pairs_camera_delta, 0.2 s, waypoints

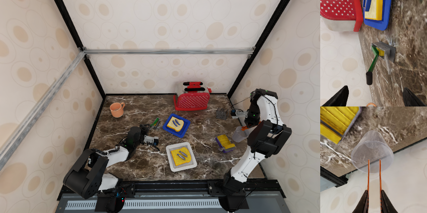R 551 118 821, 21 72 66, 52 -65 55, 19. L -84 157 886, 38 -31 87, -21 89 41, 78. Camera 879, 0 -64 -77

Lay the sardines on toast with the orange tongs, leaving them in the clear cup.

R: position x=+5 y=+2 z=-8 rotation rx=-0.3 ry=-0.1 rz=-1.5 grip=+1 | L: position x=+0 y=+0 z=+0 rotation rx=+0.1 ry=+0.1 rz=+0.1 grip=+1
